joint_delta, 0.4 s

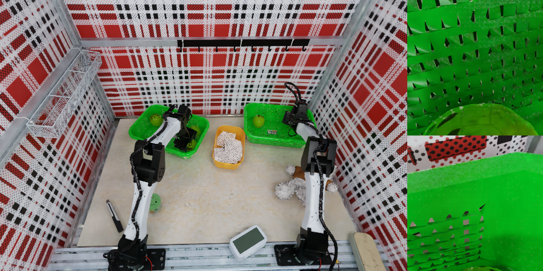R joints -11 150 124 -10 12 8, 669 -468 53, 74 -35 -58, -43 -90 0, 74. L joints -17 138 123 -59 8 -77, 504 125 44, 20 -22 -96, 83 -49 28, 70. Camera -157 71 883, 65 -2 -76, -3 -100 0

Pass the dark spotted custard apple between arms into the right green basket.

R492372370486381427501 L524413450499598568459
